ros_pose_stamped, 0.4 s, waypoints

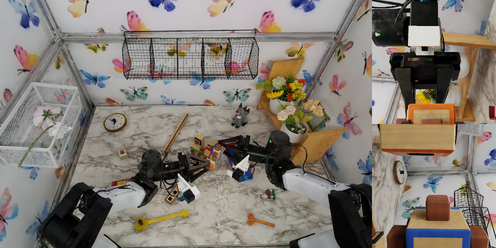R 325 -65 229, 32 94 -6, 8 4 100, 31. L 250 -7 224, 16 -99 1, -8 -2 -100, 30. Camera -120 62 867, 65 0 -76, -1 -100 0
right_pose: {position: {x: 0.3245, y: -0.0649, z: 0.2293}, orientation: {x: 0.141, y: 0.715, z: 0.679, w: 0.092}}
right_gripper: {position: 0.0307}
left_pose: {position: {x: 0.2498, y: -0.0075, z: 0.2236}, orientation: {x: -0.084, y: 0.698, z: -0.711, w: 0.026}}
left_gripper: {position: 0.0305}

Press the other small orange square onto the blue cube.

right_pose: {position: {x: 0.3243, y: -0.0648, z: 0.2295}, orientation: {x: 0.146, y: 0.715, z: 0.677, w: 0.095}}
right_gripper: {position: 0.0151}
left_pose: {position: {x: 0.2531, y: -0.0073, z: 0.2318}, orientation: {x: -0.084, y: 0.693, z: -0.716, w: 0.033}}
left_gripper: {position: 0.0151}
